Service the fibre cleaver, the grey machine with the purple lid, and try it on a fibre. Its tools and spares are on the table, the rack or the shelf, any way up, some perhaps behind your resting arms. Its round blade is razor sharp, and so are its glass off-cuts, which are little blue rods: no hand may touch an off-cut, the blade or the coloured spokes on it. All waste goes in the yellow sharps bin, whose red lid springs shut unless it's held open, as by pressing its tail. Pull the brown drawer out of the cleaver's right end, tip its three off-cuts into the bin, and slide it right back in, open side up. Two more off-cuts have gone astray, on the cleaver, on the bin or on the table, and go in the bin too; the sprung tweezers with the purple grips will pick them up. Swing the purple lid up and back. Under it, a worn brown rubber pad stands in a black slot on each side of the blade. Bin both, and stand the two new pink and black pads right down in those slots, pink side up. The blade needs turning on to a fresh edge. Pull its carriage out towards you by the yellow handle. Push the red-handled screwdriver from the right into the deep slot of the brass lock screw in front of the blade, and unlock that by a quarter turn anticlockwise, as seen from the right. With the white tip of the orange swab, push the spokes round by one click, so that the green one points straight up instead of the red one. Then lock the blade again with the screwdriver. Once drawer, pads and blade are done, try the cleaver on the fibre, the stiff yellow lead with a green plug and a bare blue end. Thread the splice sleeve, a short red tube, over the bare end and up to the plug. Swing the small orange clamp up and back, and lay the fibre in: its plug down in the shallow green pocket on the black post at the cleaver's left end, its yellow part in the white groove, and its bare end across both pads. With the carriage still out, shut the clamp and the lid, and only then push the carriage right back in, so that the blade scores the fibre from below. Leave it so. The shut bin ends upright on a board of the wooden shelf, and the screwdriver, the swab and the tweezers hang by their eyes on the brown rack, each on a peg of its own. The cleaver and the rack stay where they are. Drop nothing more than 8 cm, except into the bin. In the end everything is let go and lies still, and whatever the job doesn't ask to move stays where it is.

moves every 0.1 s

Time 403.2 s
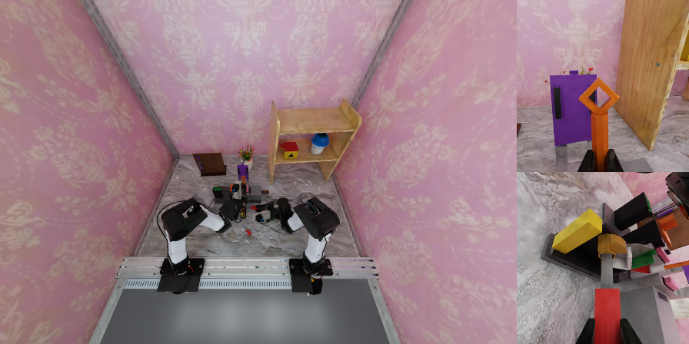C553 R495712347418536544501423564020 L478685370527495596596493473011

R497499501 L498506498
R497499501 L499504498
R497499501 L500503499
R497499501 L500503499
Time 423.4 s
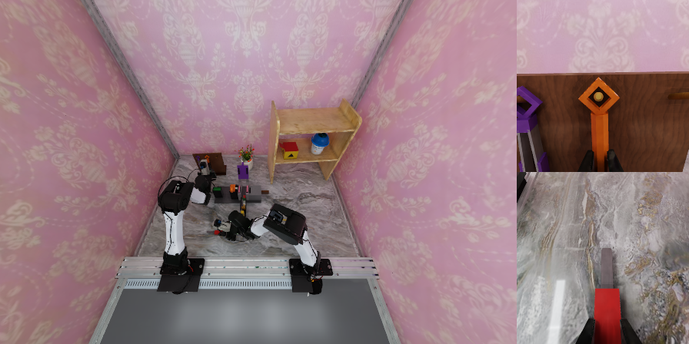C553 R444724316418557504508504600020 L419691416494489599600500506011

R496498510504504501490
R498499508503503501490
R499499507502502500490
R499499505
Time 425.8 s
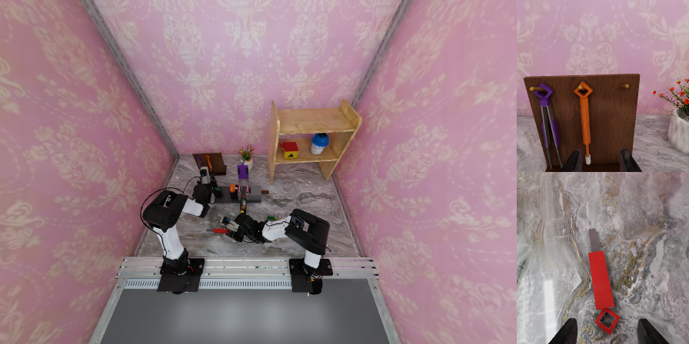C553 R458715316425562523530501595048 L427684393496495600600500504032

R520478498502518507500 L523492470496499499500
R521480497502519507500 L525494469496499499500
R522482498502519506500 L524494469496499499500
R522484498502519506500 L523495469496499499500
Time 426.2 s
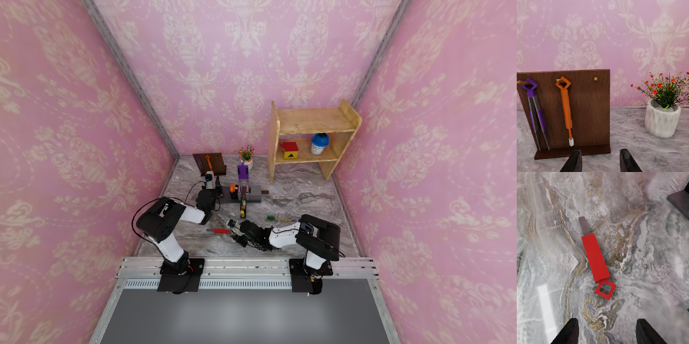C553 R466714313429562535544500590046 L437682383500499600600501500032

R523482499502520506495 L523499468495498499500
R526483500502521505495 L522502467495497499500
R528484500501522505500 L521505467494497499500
R530486501501523504500 L519507467494496499500
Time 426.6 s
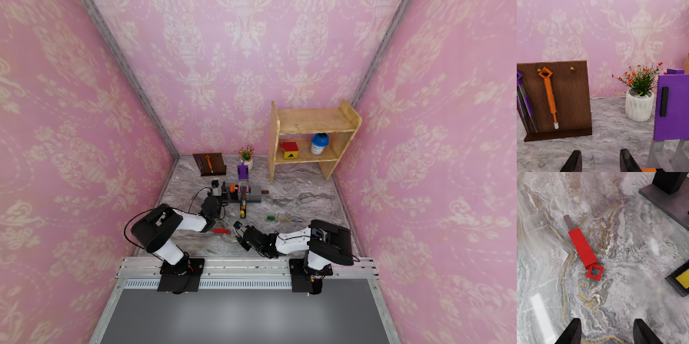C553 R473711311435560547558500581042 L447683372503503600600501497032

R532489501501523504500 L518508467494496499500
R533491501501523503500 L518509467494496499500
R533493501501523503494 L517512469494496499500
R531493502501522503494 L514513474495495499500
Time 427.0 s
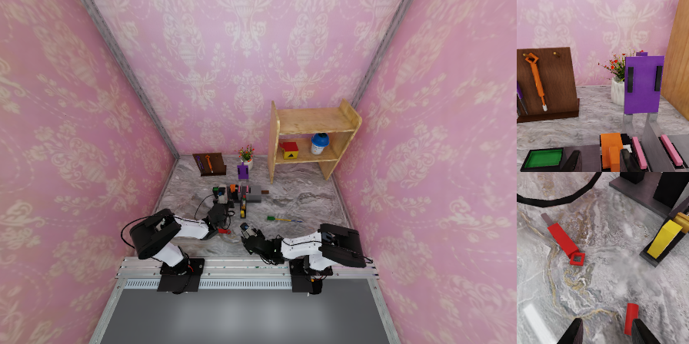C553 R480710309444560558572500570038 L456686361505509600600500495032

R529495503501520502500 L511512479496495500500
R526495504501518502500 L507512483496495500500
R520495504502514502500 L503510490497495501500
R513499506502510503500 L499509499498495501500
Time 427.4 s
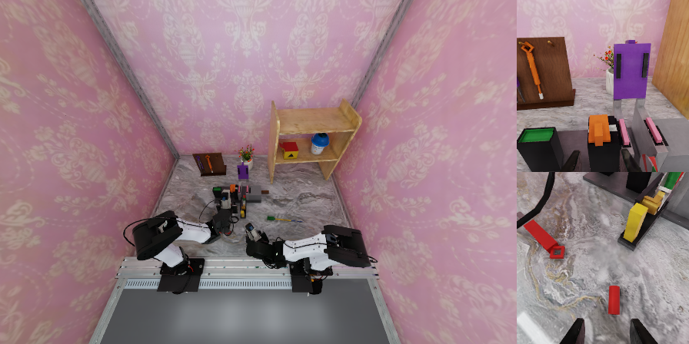C553 R486710309453560564580499560037 L460689356504511599600500496032

R507501507502507503500 L497507507499496501500
R504503508502505503500 L498505510499497500500
R501504508502504504500 L500501511
R499502508502504505500 L502497512502498497500
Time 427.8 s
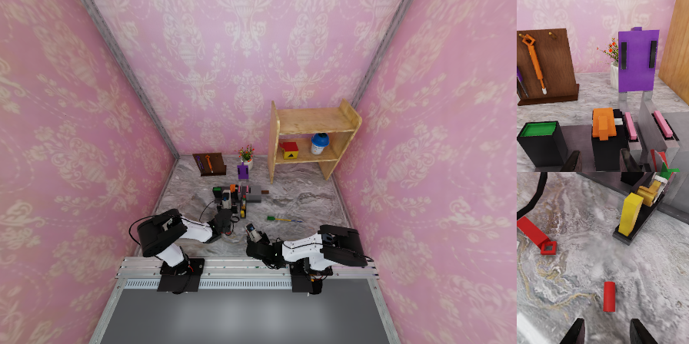C553 R487713310455561565582498558037 L459692357501514599600503498032

R498501508503503505500 L503497511502499497500
R497500508503503505500 L503497511502499498500
R498499507502503505500 L503495510502499498500
R499496507502502504500 L503494508502500497500
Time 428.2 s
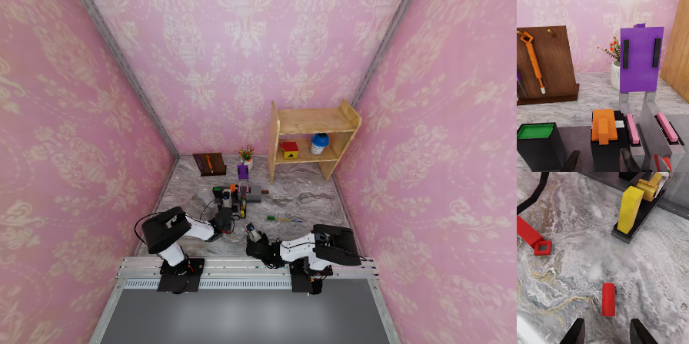C553 R487716311456561566582499557037 L459693359501514599600502499032

R499494505502502504500 L503494505
R500494504502501504500 L502494504
R500494503502501503500 L502494504
R501495503502501503500 L502495504
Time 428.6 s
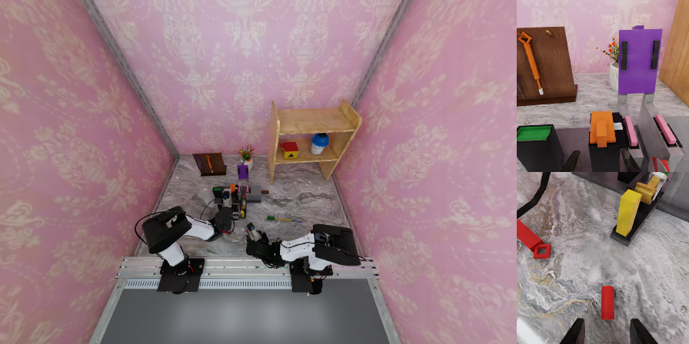C553 R487715311455560567583499556037 L459693360501513599600501498032

R500495502502501503500 L502495503
R500495502 L501496502
R500495502
R500495502
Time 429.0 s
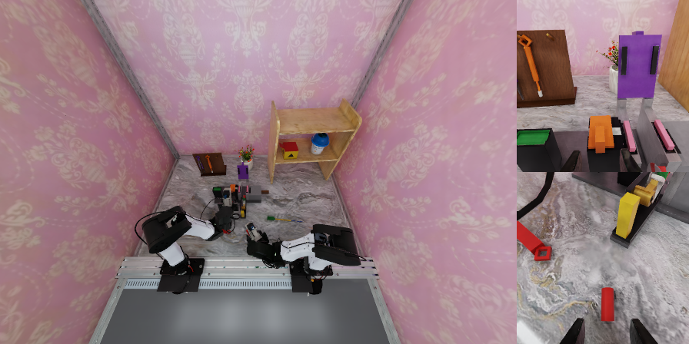C553 R487715312454558567583500556037 L460692361501512599600500499032

R500496502
R501498501
hold
hold
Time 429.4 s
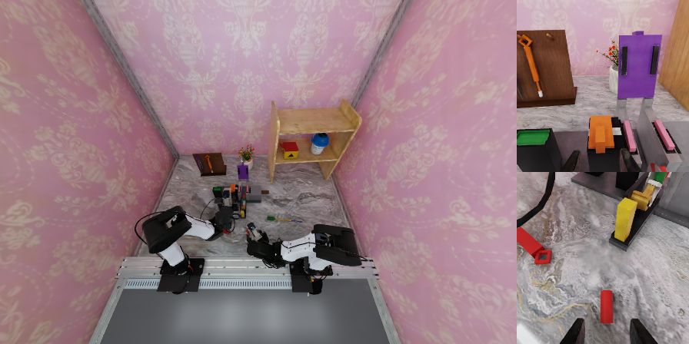C553 R487714312454557568583500556037 L460692361501512599600500499032

hold
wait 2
R494506504500500501500 L501503508500500500496
R488510509500500503500 L502505514501500499500
R488511508 L503505514
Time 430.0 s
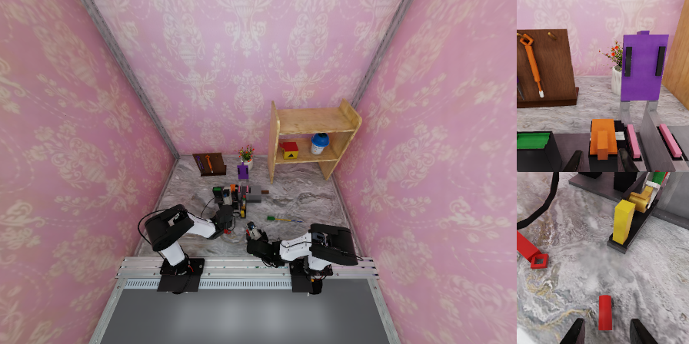C553 R486716314455557569584500554037 L459693363499512599600499501029

R489514506500499502494 L503506511
R488511504499498503494 L503504509
R490514504 L502504509
R491513503 L502504508
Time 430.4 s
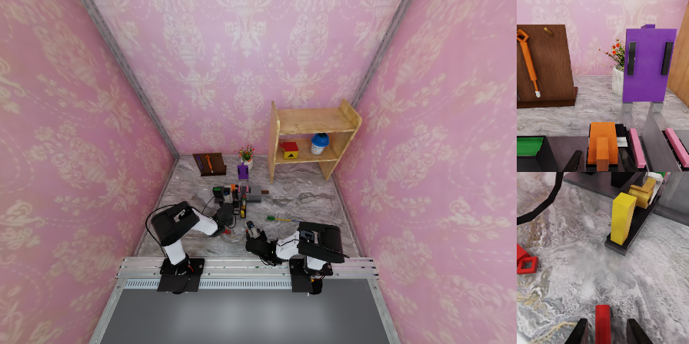C553 R485719316455556570585501553031 L459695367499512599600499501029

R492512500498497500500 L502504507
R494512499498497499500 L502504506500501501500
R495513499498498498500 L502505506
R496514500498498498500 L501506506
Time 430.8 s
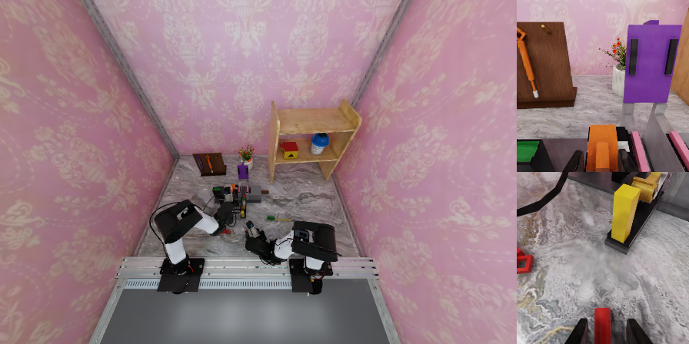C553 R485722317456556570585500553031 L459696369499512599600499501029

R496513500498498498500 L501506506
R495509499 L501504504
R495506498 L502502502
R494505497 L502500500
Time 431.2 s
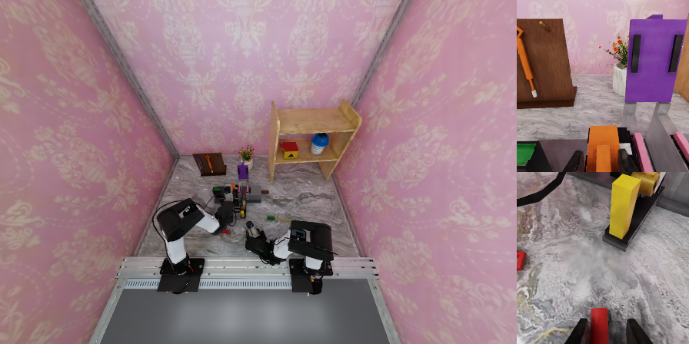C553 R485723318456557570585499553031 L459698370499512599600499501029

R495505497
R495506497
R495506497
R496505497
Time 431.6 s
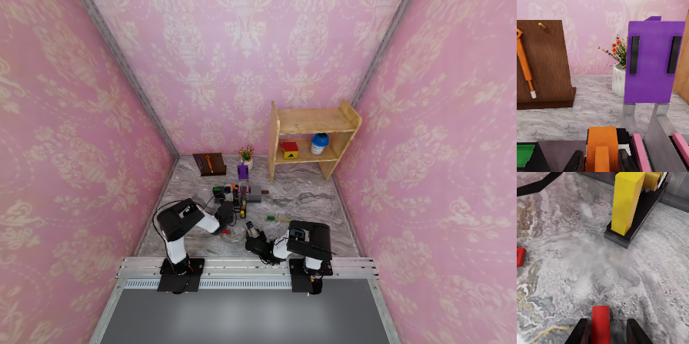C553 R485724317456558569584499554031 L459697370500512599600499500029

R496501499
R496500499
R498500500
hold
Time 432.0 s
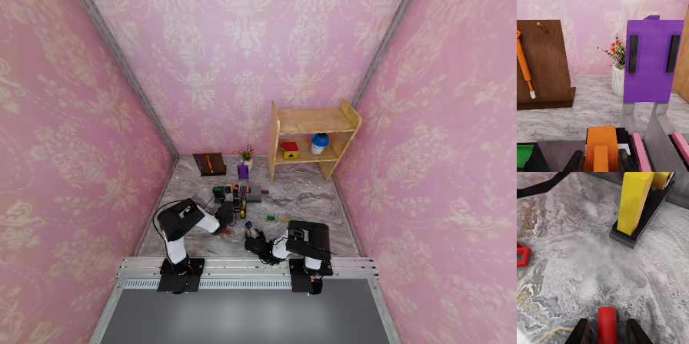C553 R483725317455558568584500555031 L459697370500512599600499500029

hold
R500500500500500500478 L500501500500500501481
R500500500500500500478 L500501500500500501481
R501500500500500500489 L500501500500500501490
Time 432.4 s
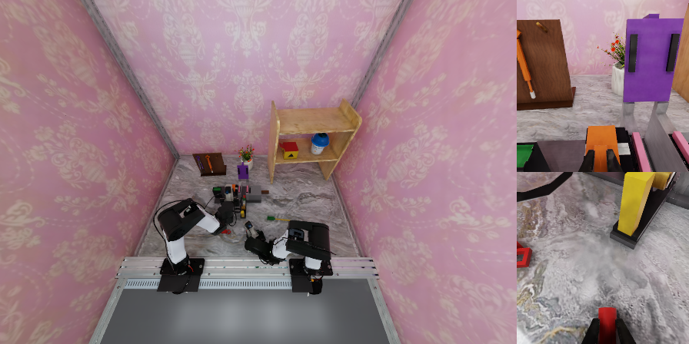C553 R483725317455558568583500555013 L459698370500512599600500500010

hold
hold
hold
R501500500500501500506
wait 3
L497504498491499500500
L495509496482499501500
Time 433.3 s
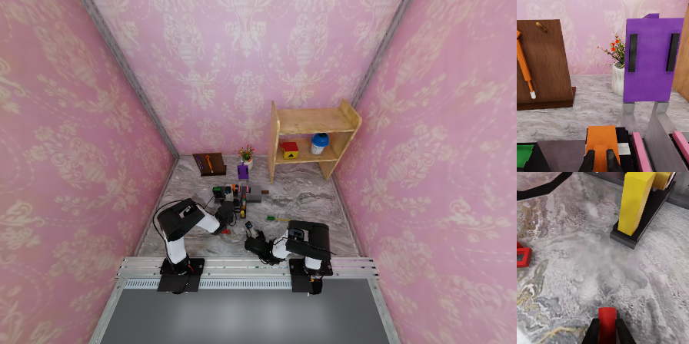C553 R483725317455558568583500555013 L459697370500514599600500500010

L495505496474499501500
L494502496469500501500
L494500497467500501500
L494498497466500500500
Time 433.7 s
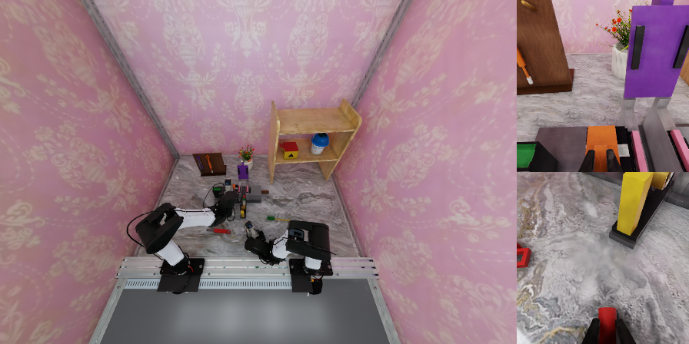C553 R483725317455558568584501555013 L459695371500538593600500500010

L494503497466500501500
L494508498466500501500
L494507498466500501500
L494506498466499501500
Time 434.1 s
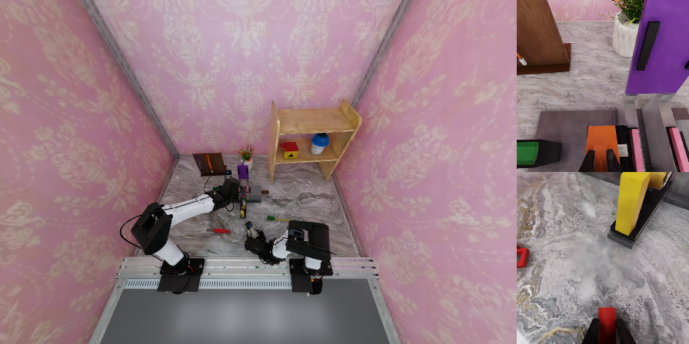C553 R484725317456558568584500554013 L459693373500564577600501500010

L494506499466499501500
L494506498466499501500
L494506498466500501500
L493506497467501501500
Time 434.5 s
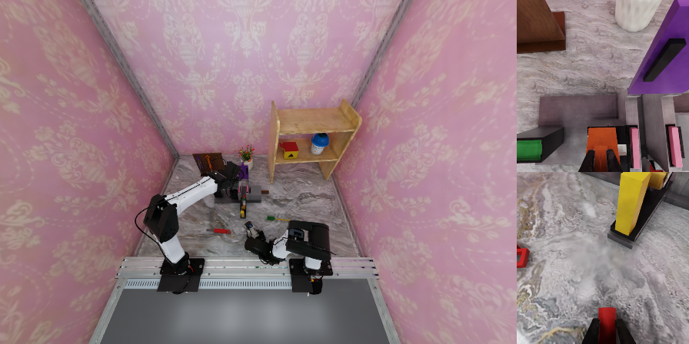C553 R484725317456558569584500554013 L459691377499584554600501500010

L493507496467501502500
L493507495467501502500
L494506497473501502500
L495506498480500501500
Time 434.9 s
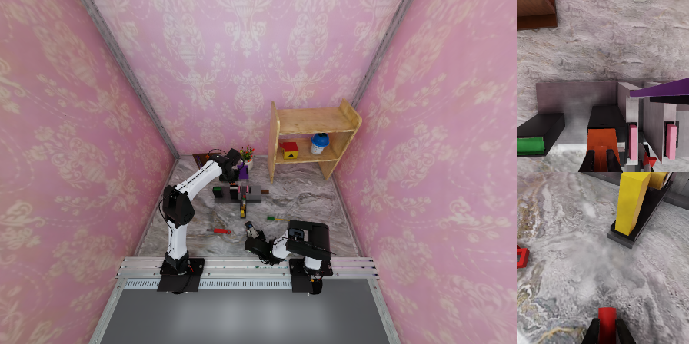C553 R484725317456558569584500554013 L459691380500596529600501500010

L496505499487500501500
L497504500490500501500
L497504502492500501500
L498503504493500501500
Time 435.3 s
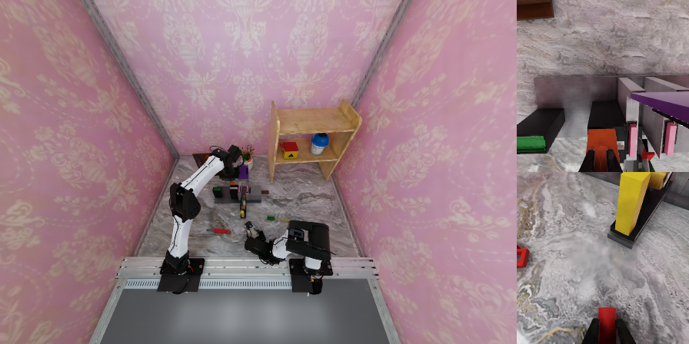C553 R484725317456558569584500554013 L459691381500598520600500500010

L499503504495500501500
L498503503
L498503503
L500502505501500500500
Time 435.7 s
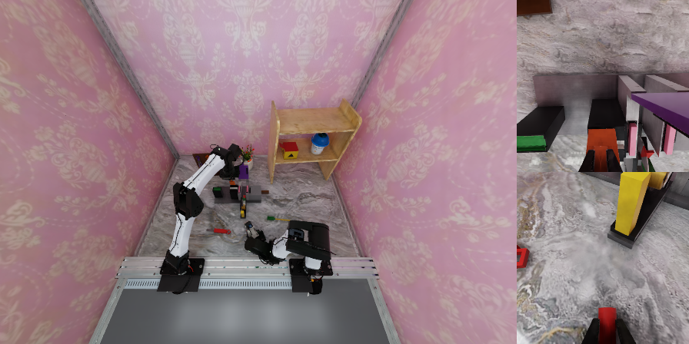C553 R484725317456558569584500554013 L459691381500599517600500500010

L501502507502500499500
L501502507
L501502507
L501502507
L501502507
L501502507
L501502507
L501502507
L501502506
L501502506
L501502506
L501501506
L501501505
L501501502
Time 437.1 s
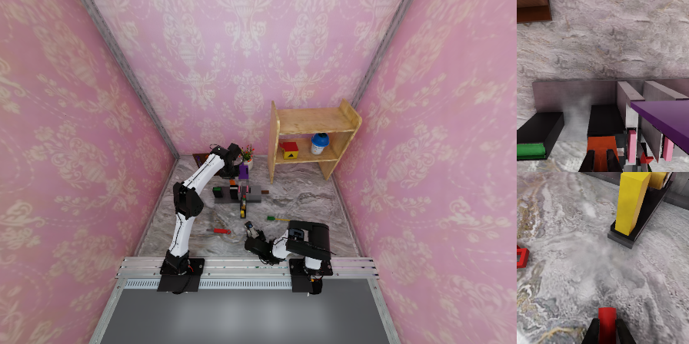C553 R484725317456558569584500554013 L459691384501598519600499500010

hold
L501500497
L501500497
L501500497
L501500497
L500500498
L499500498
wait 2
L499500498499499501518
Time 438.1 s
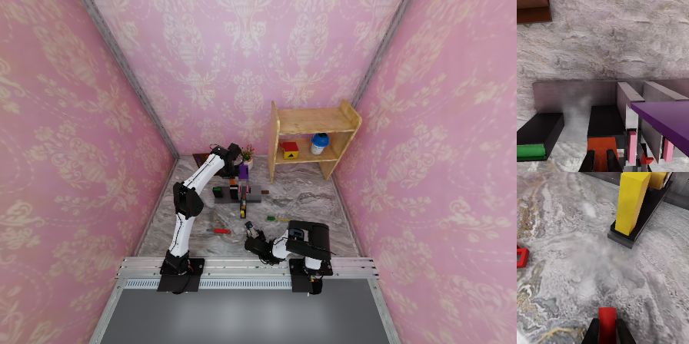C553 R484725317456558569584500554013 L460691384501598519600499500013

L499500498499499501518
L498499495498500501511
L495495492
L495493491
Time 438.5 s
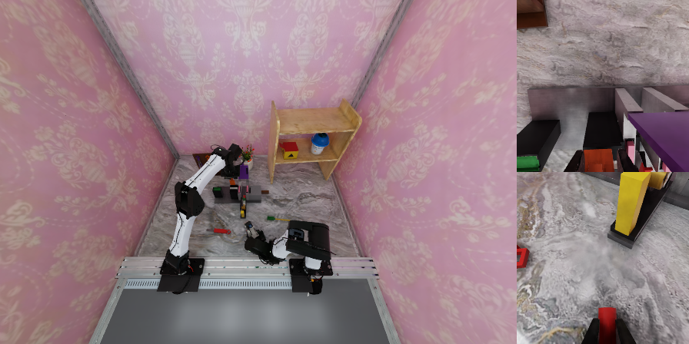C553 R484725317456558569584500554013 L460693386501598520600499500027

L496493492
R504492500500500498500 L499478495508500502500
R507483499499500496500 L502464499517501502500
R507470494500502499500 L508456495521507499500
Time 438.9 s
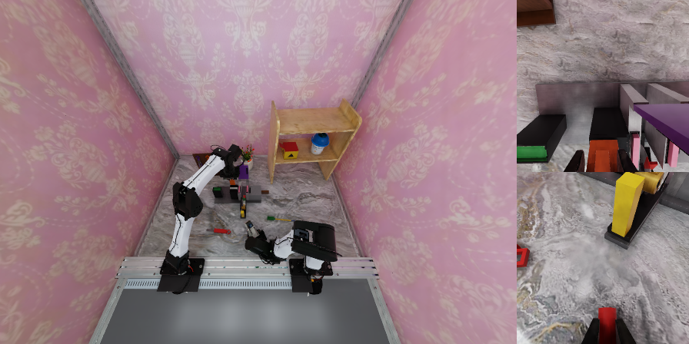C553 R485721317456559568584499554013 L459690383498597523600502499027

R504463489500504501500 L515451493523513496500
R502476476500503501500 L521460491518518493500
R502491465500502500500 L523471490513520492500
R504503469501503498500 L522484493508518493500
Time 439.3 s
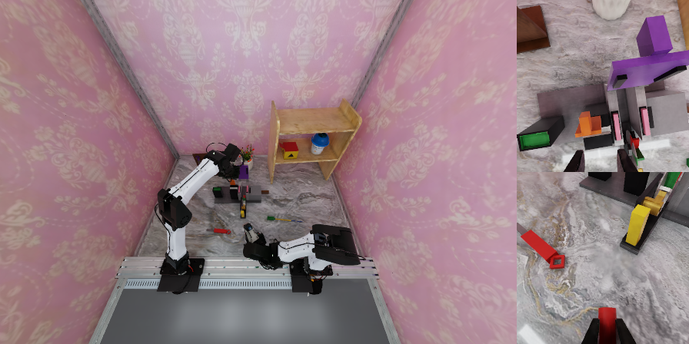C553 R483713308453558567583502556013 L464679378508592538599497485027

R504504476501503498500 L523489489506520493500
R501501482501503500500 L525488486506522492500
R500500489502503501500 L528485482508524491505
R500501495502503500500 L530482482509526490505
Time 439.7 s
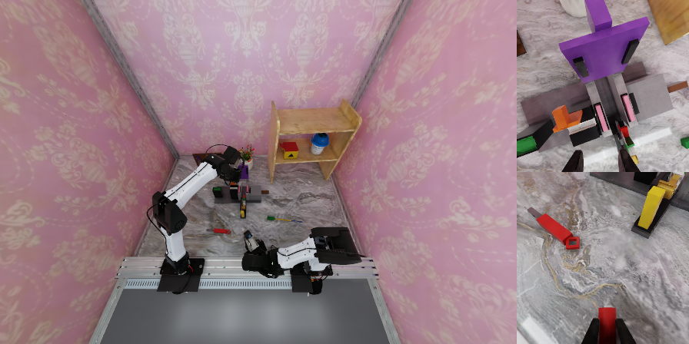C553 R483713302453559566582502557013 L468678373519591537594494467031

R501503502502503500500 L532483481510527490500
R500503503502502499500 L534486481510528490500
R499502502 L535491479510529490500
R499501502 L535493478511530489500
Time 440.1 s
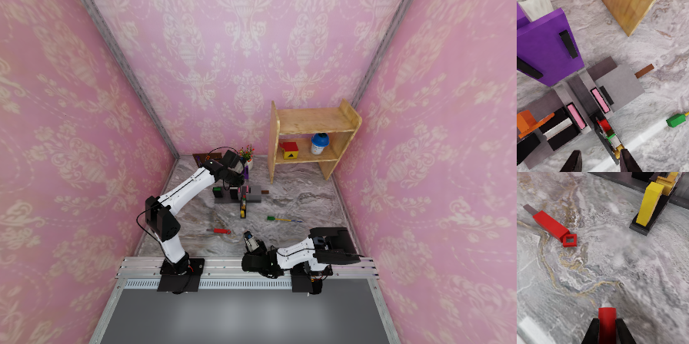C553 R483714302455559567583501556013 L475677366533587535583490445032

R499500502 L535495478511530488500
R499500502 L535495478511530488500
R499500502 L537496478512530487505
R498499502 L537499477512531487505
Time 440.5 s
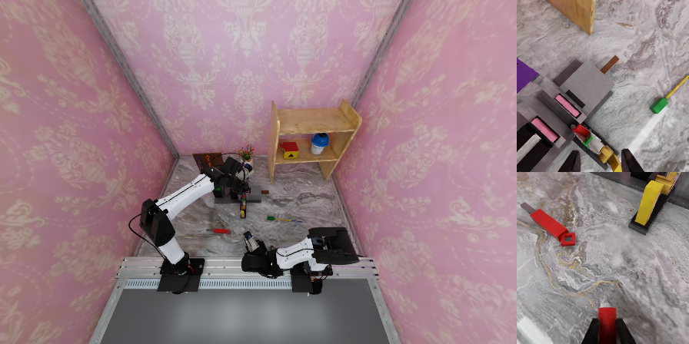C553 R484715302456559567583499556013 L483680359548583528566488426035

R498498502 L537502476512531487500
R498497501 L537504477512531486500
R498498500 L537506476512531486500
L536508475512531485500
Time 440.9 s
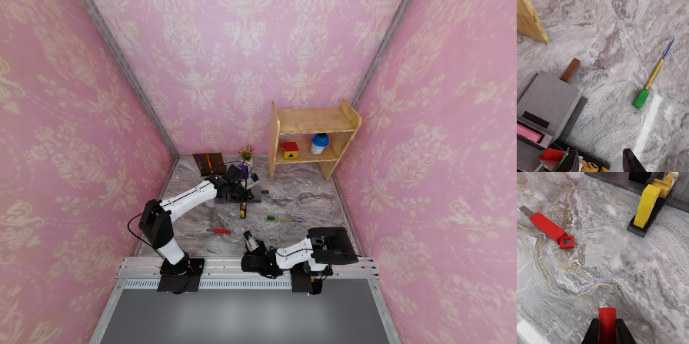C553 R483714302456558568584499555013 L490687351560578518543488411036

L536511475512531485500
L536515475512531485500
L528509483510523488500
L528516483509523488500
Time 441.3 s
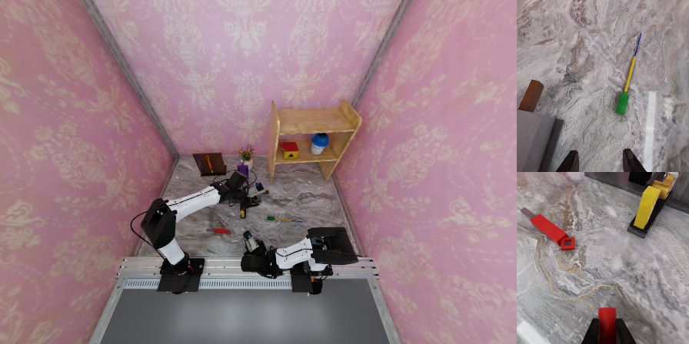C553 R483714302456558568584500555013 L497692345570571508520491402036

L527522481508523489500
L524521482507521490500
L523524480506520491505
L522520483506518491505
